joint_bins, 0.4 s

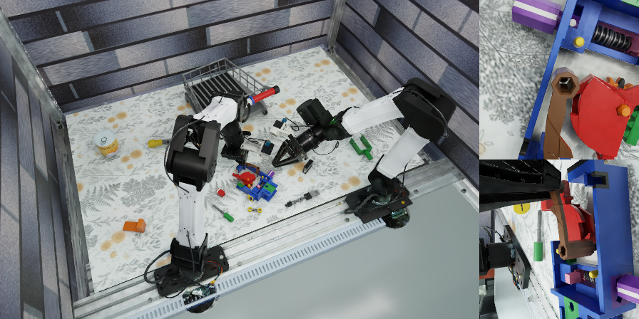R joints 31 82 29 5 -52 40, 189 -38 84, -6 89 -45, 17 -44 -88, 20. L joints -39 110 82 -63 15 93, 247 51 65, -17 -19 -97, -75 67 0, 9. Camera -344 303 955, 55 -22 -81, -38 -92 0

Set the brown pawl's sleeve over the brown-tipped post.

128 128 128 128 128 128 53 128 128 124 132 127 126 13
